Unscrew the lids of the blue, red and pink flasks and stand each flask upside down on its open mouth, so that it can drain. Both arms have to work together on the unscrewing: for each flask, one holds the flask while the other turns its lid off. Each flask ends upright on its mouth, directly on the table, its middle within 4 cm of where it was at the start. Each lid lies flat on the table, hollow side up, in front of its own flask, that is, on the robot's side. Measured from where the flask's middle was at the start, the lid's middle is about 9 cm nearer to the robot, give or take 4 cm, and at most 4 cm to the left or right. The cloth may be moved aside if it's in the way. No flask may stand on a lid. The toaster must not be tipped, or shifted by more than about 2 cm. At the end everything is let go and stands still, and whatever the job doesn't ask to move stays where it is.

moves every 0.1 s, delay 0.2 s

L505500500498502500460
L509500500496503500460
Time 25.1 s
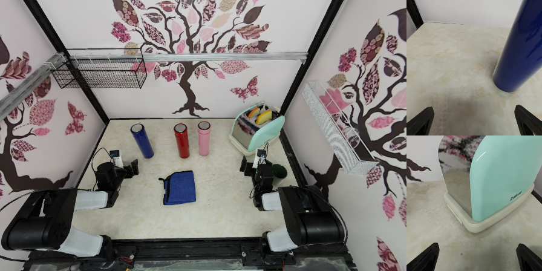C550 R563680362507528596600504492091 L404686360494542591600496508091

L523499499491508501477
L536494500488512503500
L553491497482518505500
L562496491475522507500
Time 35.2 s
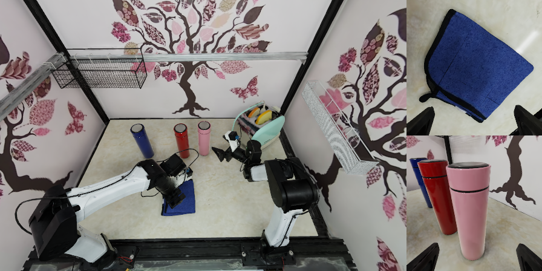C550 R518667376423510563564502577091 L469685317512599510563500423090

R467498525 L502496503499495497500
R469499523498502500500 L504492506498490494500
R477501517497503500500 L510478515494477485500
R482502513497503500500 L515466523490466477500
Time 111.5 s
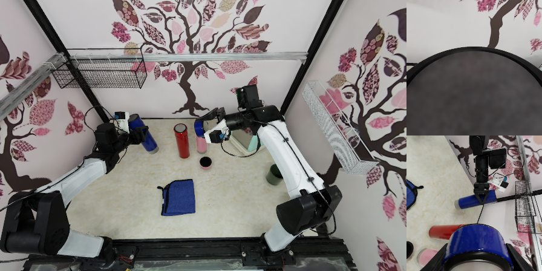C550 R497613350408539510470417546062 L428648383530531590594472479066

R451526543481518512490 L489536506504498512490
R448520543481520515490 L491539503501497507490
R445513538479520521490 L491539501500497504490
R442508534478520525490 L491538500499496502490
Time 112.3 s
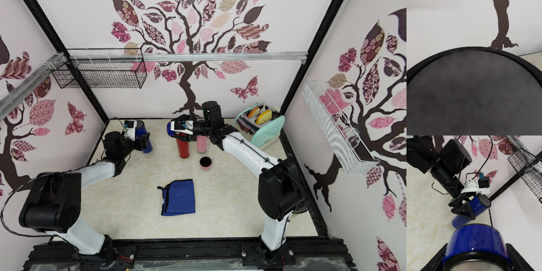C550 R465632366404522519504445583062 L424663388525527593596501474066

R466479488471506542490 L492521498498496501490
R475476485474503540490 L492521498497496501490
R487475487480502533490 L492521498497496501490
R494476490485502528490 L492522498497496501490
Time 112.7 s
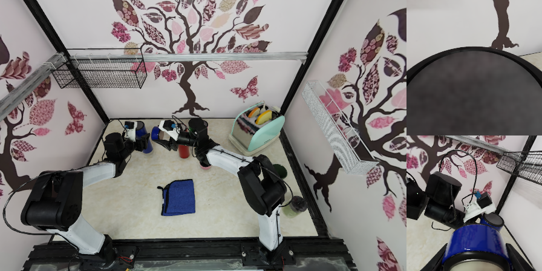C550 R450635361402499521521479595062 L424663388525526593596501474066

R501480496492503520490 L492522498497496501526
R503486500496504513490 L492522498496496501526
R503493502498504508490 L492522498496496501524
R502498503498504506490 L492527497493496501500
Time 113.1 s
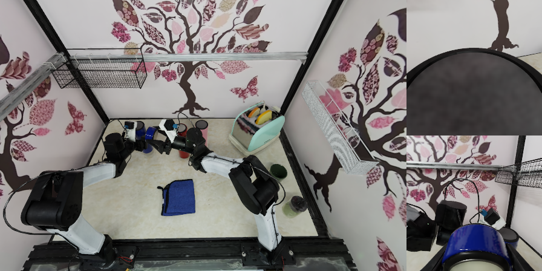C550 R447630357404481521522498598062 L424663388525524594596502474078

R501501503498504504490 L491527492493496501500
R501502503499504504490 L489524487492496501500
R501503503499505503490 L486517474493496501500
R501503503499505503490 L483509461494496501500
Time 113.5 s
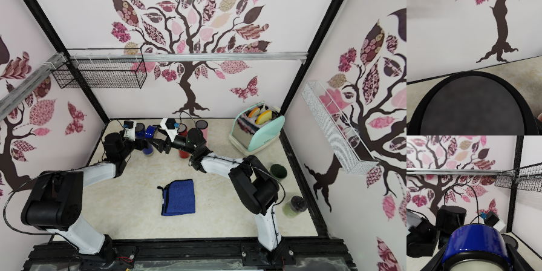C550 R447628357405478521522500598062 L424661388525522594596502474090

R501504504499505503490 L484505454494497499500
R500503503499504503490 L487507455493499498500
R500503503499504503490 L496508458488502487500
R500503503499504503490 L504509459482505476500
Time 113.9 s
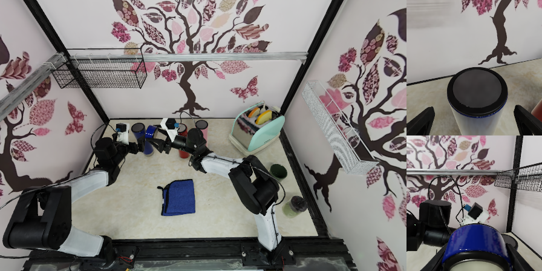C550 R447628357405478521522500598062 L420654379523517596597504476090

R500503503499504503490 L515502449475509462500
R500503503499504503490 L523497438469512452500
R500504502499504502490 L530497427461515444500
R500503502500503502490 L533501423454518440500
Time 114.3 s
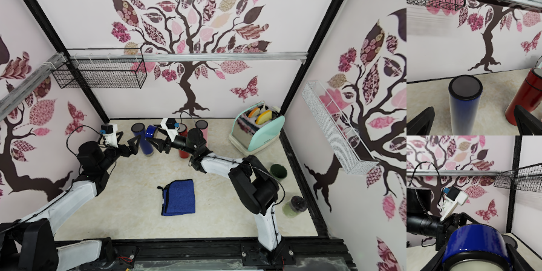C550 R447628358405478522523500597062 L422641366533512594594484469090

R500503501500503502490 L532505439446520440500
R500503501500503502490 L529503457442521441500
R500503501500503501490 L523503490446518451500
R500503501499503501490 L517506512451515460500
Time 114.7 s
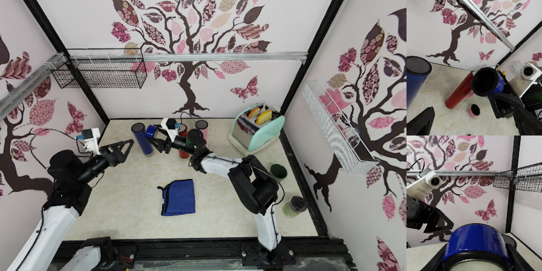C550 R447628358405477523523500597062 L431625344557508582564433462090

R500503501499503501490 L514517524462509474500
R500503501499503501490 L513523526472505484500
R500503501 L510524516481502491500
R500503501 L507518510487500495500
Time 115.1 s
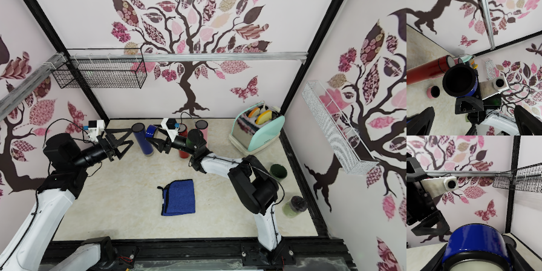C550 R447628358405477523523500597062 L436621347573511568531406483090

L502516508490499497500
L500517508491498498500
L499518508492498499500
L499520508492498499500
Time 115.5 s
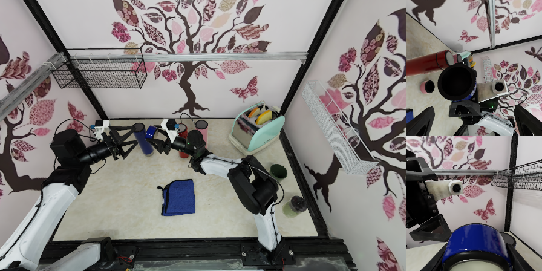C550 R447629358406477525525502597062 L439621348575512565526404488090

L499520508492498499500
L499520508491498499500
L499521508491498499500
L499521508491498499500
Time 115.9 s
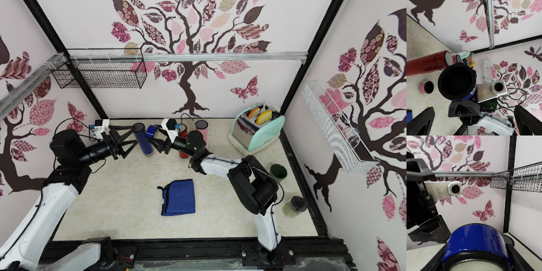C550 R447628358406476526526501596062 L439621348575512565525404488090

L499521508491498499500
L499521508491498499500
L499521508491498499500
L498519507492498500500
L498515504494498500500
L499510501496499500500
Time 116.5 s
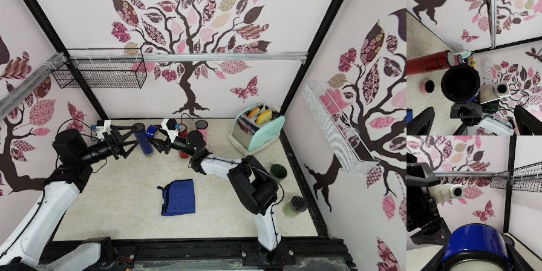C550 R447628358406476526526501597062 L439623350575513565525404491090

L499508500497499500500
L499508500497499500500
L499508500497499500500
L499508500497499500500
L500508500497499500500
L500508499497500500500
L500508499497500500500
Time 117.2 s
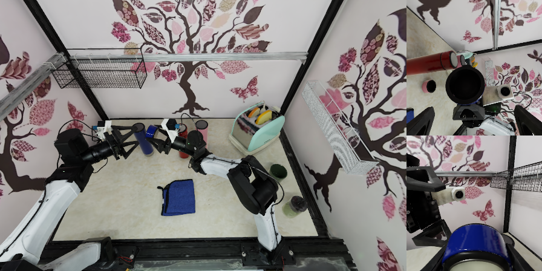C550 R447628358406476526526501597062 L439624350574514566525403493090

L499508499497500500500
L499507499497500500500
L500507499
L500507499
L499506499
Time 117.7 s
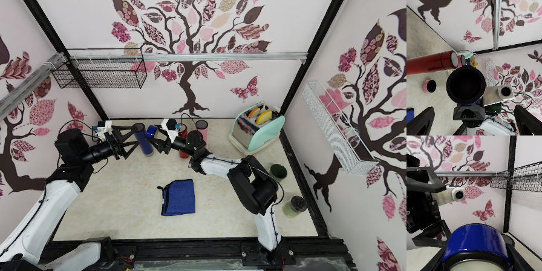C550 R447628358406476526526501597062 L439624350574515566525403493090

L499506499
L500506499
L500506499
L499506500
L499506499
L500506499
L500506499
L500506499
L502507502
L505509505
L513512512498500501500
L519514519
L524514522500499502500
L524511524501497502500
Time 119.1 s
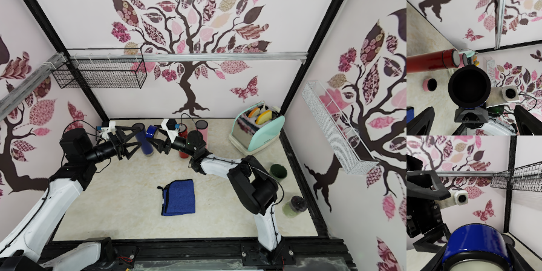C550 R447628358406476525526501597062 L441626351575516565525403495090

L519504520503496502500
L514499518504496502500
L506493513505496501500
L502492510504497500500
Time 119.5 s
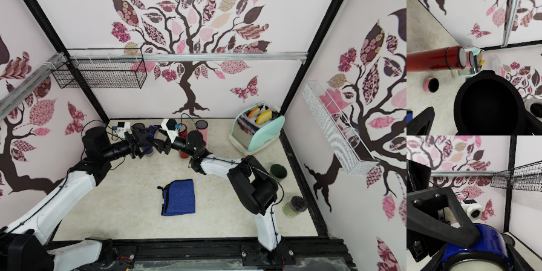C550 R447629358406477526526502597062 L451634357575521562528404499090

L499491507504498500500
L499492505504499500500
L500492504503499500460
L500493504503499500460
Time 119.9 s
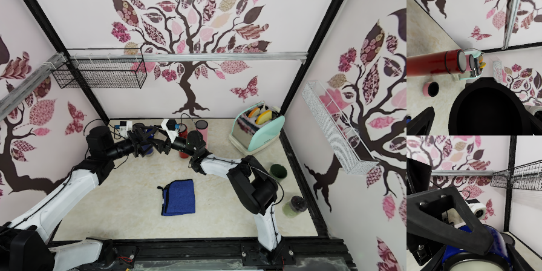C550 R447629358406477526526502597062 L452634359574521564528404499090

R501495500 L499496503502499500460
R501493500 L499498503501499500460
R501493500 L499498503501499500460
R501493500 L499498503501499500460
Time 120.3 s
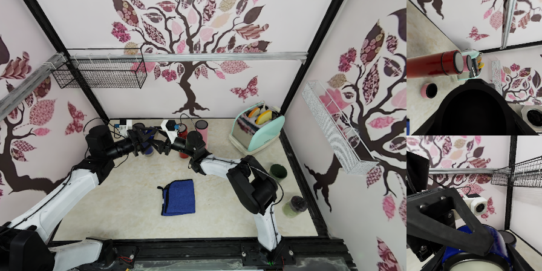C550 R447630358406478525526503597062 L452632359574520564528404497064

R501493500 L499498503
R501493500 L499498503
R501493500 L499498503
R501493500 L499498503
R501493500 L499498502
R501494500 L499498502
R501494499 L499498502
R501494499 L499498502
R501494499 L499498502
R501494499 L499498502
R501494499 L498498502
R501494499 L499499502
R500495499 L498499502
R500495499 L499499501
R500495499 L498499501
R500495499 L499499501
R500495499 L498500501
R500495499 L498499501
R500495499 L498499501
R500496499
R500496499
R500496499
R500496499
R500496499
R500497499
R500497499
R500497499
R500497499
R500497499
R500497499
R500497499
R500497499
R500498499
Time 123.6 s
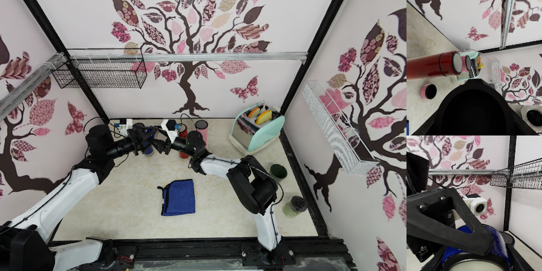C550 R447630359406477526526502596062 L452632359574519565528404495064

R500498499
R500498499
R500498499
R500498499
R500498499
R500498499
R500498499
R500498499501500501530
R500498499501500501530
R500499499500500500526
R500511502497500497500 L503500497500503500490
R499520505494500494500 L505500496501504500490
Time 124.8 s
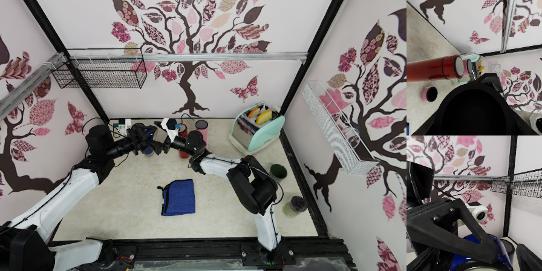C550 R447625357407472524526498597090 L451632361571520567529404497064

R499521505494500494500 L505499495501504500490
R501521505494500494500 L504500496501504500490
R502521505494501494500 L504500496501504500490
R512524503494501494500 L504500496501504500490
R523527501494501494500 L504500496501504500490
R533531497493501494500 L503501496501504501490
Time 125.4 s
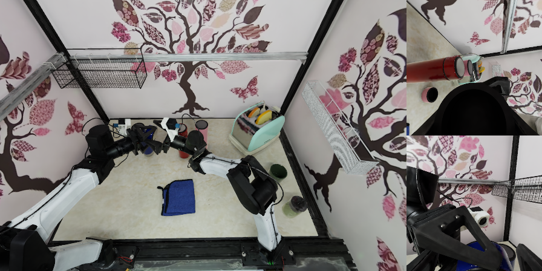C550 R447624357407470523525497597091 L451632361571520568529404498064

R539534497493501494500 L503503497502504501490
R532535500493501494500 L497516500505502509490
R523535501492501493500 L491530503509500516490
R511533503492501493500 L479554501514497529490
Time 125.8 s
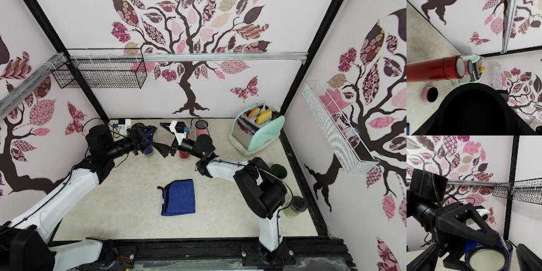C550 R456624353408469522525496597091 L451632361571520568529404497064

R506532504491501492500 L469573499517495539490
R503531506491501492500 L461581493520496549490
R502533507490501492500 L458577490522499555490
R502534508490501492500 L455571491521503559490
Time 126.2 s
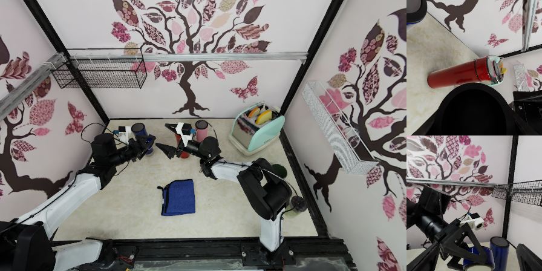C550 R460624352408467521524495597091 L444650360560533573553416494064

R502535508490501492500 L454565495520506562490
R502535508489502492500 L459556504516509557490
R501536509489502491500 L464553511511510552490
R501537509489502491500 L474543513508510539490
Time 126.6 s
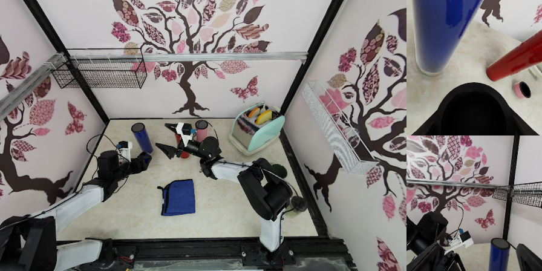C550 R460623352408467520524494597091 L431676356537552577589457486064

R502536510489502491500 L483534513508509528490
R502536510489502491500 L491526509507507516490
R502536510489502491500 L497522506507506509490
R501536509489502491500 L500516503506505504490
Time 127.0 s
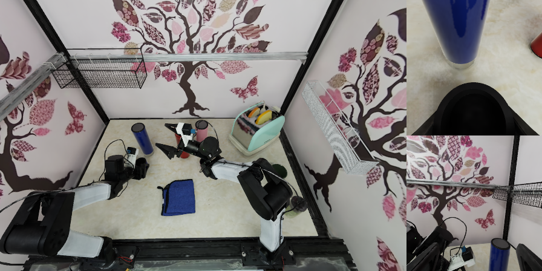C550 R460623351408467520524494597091 L422692358521561576597493479064

R501536509489502491500 L502513502506504502490
R501533509490502492500 L502507502505503501490
R501529509491502493500 L502505501505503500490
R501529509491502493500 L503502500504503500490
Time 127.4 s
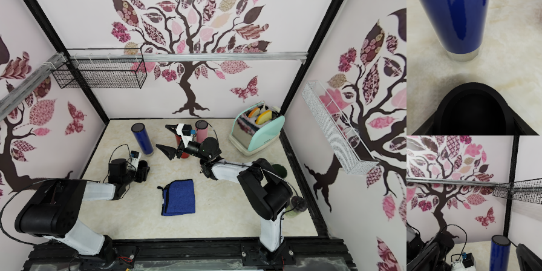C550 R460625351408468521524495597091 L421700359519561577597499477064

R501528509491502493500 L504501499503504500490
R501528509491502493500 L503501498502504500528
R501529509491502493500 L504501498502504500528
R501529509491502493500 L504502497501503499525
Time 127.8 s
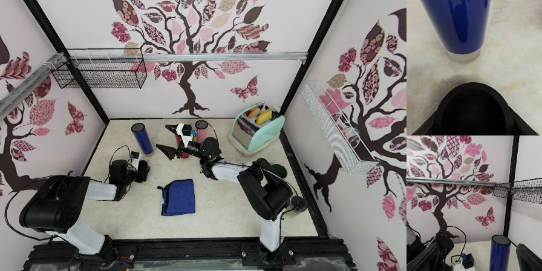C550 R460625351407468521524495597091 L421700360518559578597500477065

R501528509491502493500 L504503496500503499500
R501529509491502493500 L504505495499503499500
R501528509491502493500 L503505495499503499500
R501528509491502493500 L503505495499503499500
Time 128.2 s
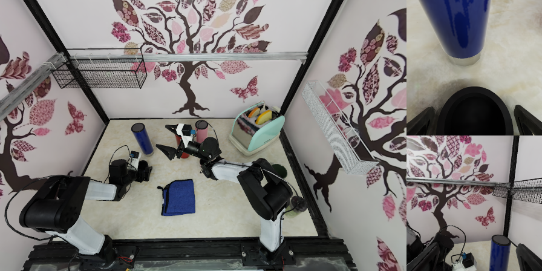C550 R460625351407468521524495597091 L421699360518558579597501477090

R501528509491502493500 L504505495499503499500
R501529509491502493500 L503502494499503499500
R501528509491502493500 L503498493499503499500
R501525508492502494500 L501486489499503499500
R500522507493501494500 L499473484499503499500
R500521507494501495500 L498462478500504499500
R500520507494501495500 L499464472498504499500
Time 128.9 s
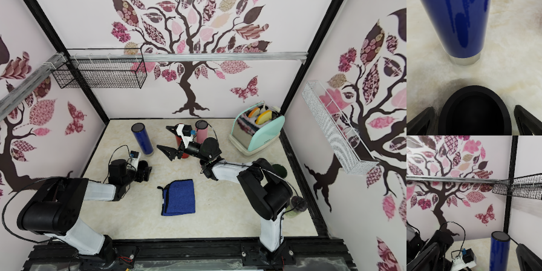C550 R460627352407470522524497597091 L421697360518558580597501477090

R500520507494501495500 L510475475499508497500
R500520506494501495500 L520485482500512495500
R499520506494501495500 L541487496507520491500
R499520506494501495500 L559482506514526487500
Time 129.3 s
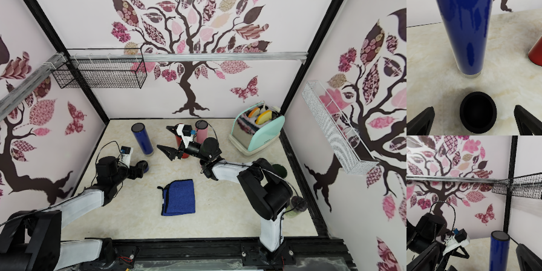C550 R461627352407470522524497597091 L419680356518551584597502478090

R500520506494501495500 L573472508522532484500
R499520506494501495500 L578464506527535483500
R500520506494501495500 L569459501527532484500
R500520506494501495500 L560458497526529486500
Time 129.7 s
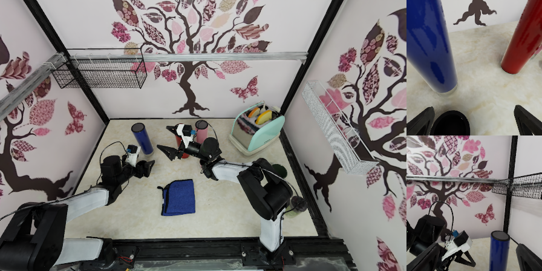C550 R461627352407470522524497597091 L433677359539539583591496459090

R500520506494501495500 L547463502520522490500
R499520506494501495500 L539469510516516493500
R499520506494501495500 L530475515511511496500
R499518505494501495500 L525483515507508497500
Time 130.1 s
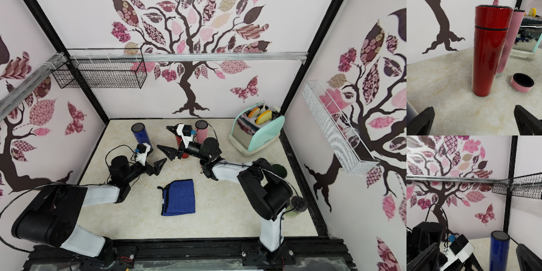C550 R461627352407470522524497597091 L448671361560520578580495440090

R500517505495501496500 L517492508504506498500
R500516505495501496500 L513497503502505499500
R500514505496501497500 L509500499501504500500
R500514505496501497500 L507499498501504500500
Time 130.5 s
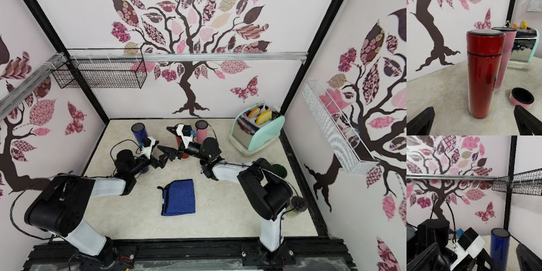C550 R460629352407472523524499597091 L455665367565511575576499435090

R500514504496501497500 L507499498501504500500
R500514504496501497500 L506500497501504500500
R500514505496501497500 L506500497501504500500
R500514504496501497500 L506500497501504500500
R500514505496501497500 L506500497501504500500
R500513505496501497500 L506500498501504500500
R500514504496501497500 L506500498501504500500
R500513504496501497500 L505499498501503500500
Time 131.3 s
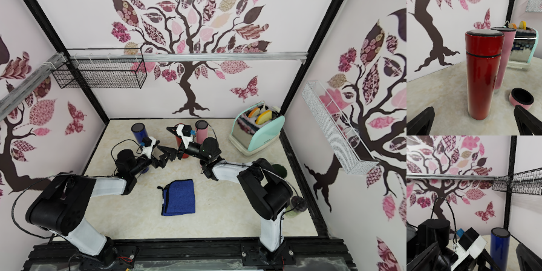C550 R460629352407472523524499597091 L456665367565511575576499435090

R500513504496501497500 L505498497501503500500
R500513505496501497500 L505498497501503500500
R500513505496501497500 L504498497
R500513505496501497500 L504498498
R500513504496501497500 L504498498
R500513504496501497500 L504498498
R500513504497501497500 L504499498
R500511504497501497500 L504499497
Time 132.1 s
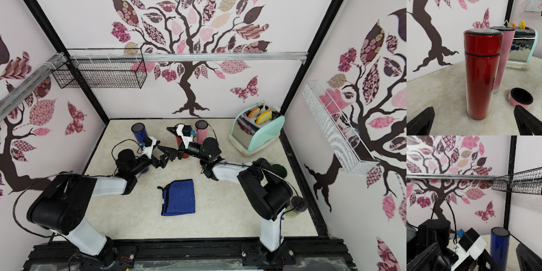C550 R461629353407473523524499597091 L456665367566511575575499434090

R500511504497501497500 L503499498
R500511503497501497500 L503499498
R500510503498501498500 L503499498
R500509503498501498500 L502499498
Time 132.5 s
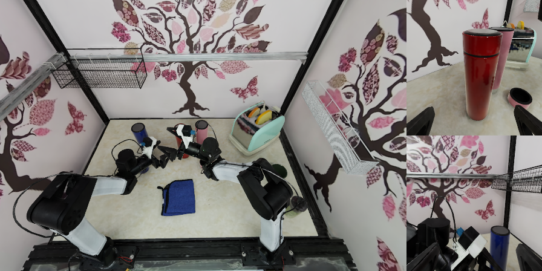C550 R461630353406474523524500597091 L456665367566511574575499434090

R500509503 L502499498
R500509503 L502499498
R500509503 L502499498
R500509503 L502499499
R500509503 L502499499
R500508503
R499507503
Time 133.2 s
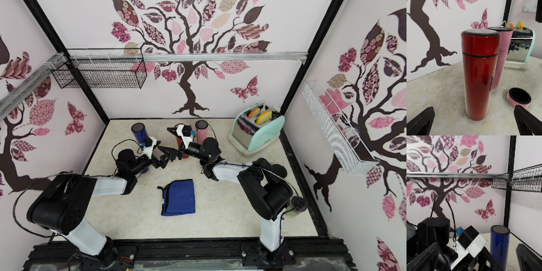C550 R461630353406474524524500597091 L457665367567511574574498433090

R499506502
R499505502
R499504502
R499504502
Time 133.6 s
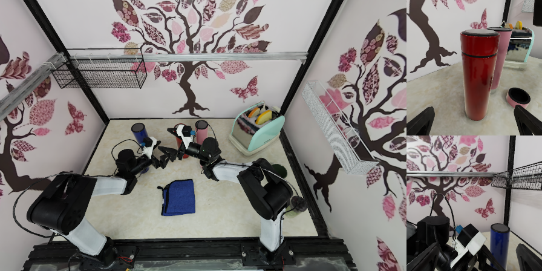C550 R461631353406475524525501597091 L457665367567511573574499432090

R499504502
R499504502
R499504502
R499504502
R500504502
R500503501
R499503501
R500503501 L502500503
R499503501 L505500506
R499503501 L512500514
R499503501 L518500521
R499503501 L524502529
R499503501 L527504532497497500500
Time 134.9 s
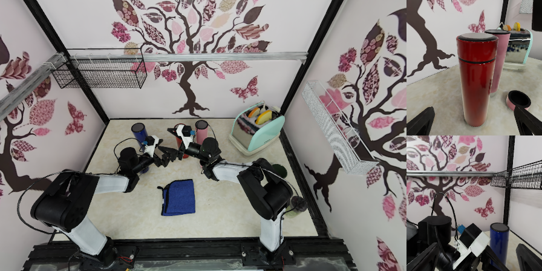C550 R461631353406475525525501597091 L460664369569509572572500431090

R505501499497500498500 L527508531496497500500
R511499497494499497500 L525511529495496500500
R525496493484498493500 L519512523495496500500
R537487488476497492500 L515511518495496500500
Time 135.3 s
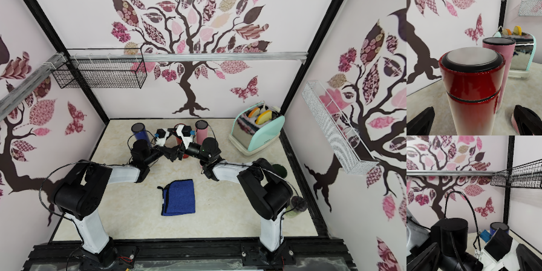C550 R461633354406477525526502597091 L471662379570507571571502430090

R544477488465496493500 L507510511495496500500
R544479491455495493500 L501509508495496500500
R538490497442495494500 L497509505495496500500
R533496502432495496500 L496508504496497500500
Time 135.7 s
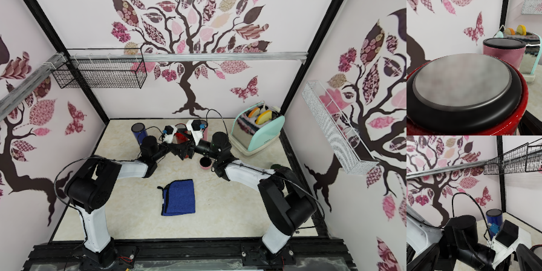C550 R471631354406488531529517594091 L477663384570507571571501430090

R530492501424497501500 L497508503496497500460
R531486496419500504500 L497508502496498500460
R532478487417503508500 L497507502496498500460
R532474481415506510500 L497507502496498500460
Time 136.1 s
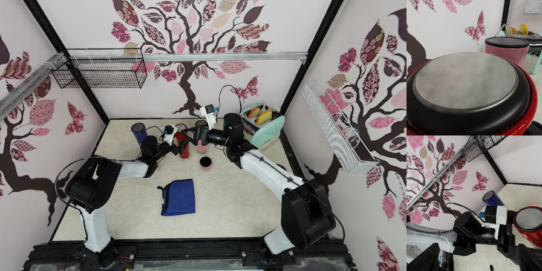C550 R485626359406513532531570564091 L477664384569508572572501431069

R532474472414508512500 L497507502496498500460
R531475466414510514500 L498507502496498500460
R527480461420511513500 L497507502496498500490
R523482459427510513500 L497507502496498500490
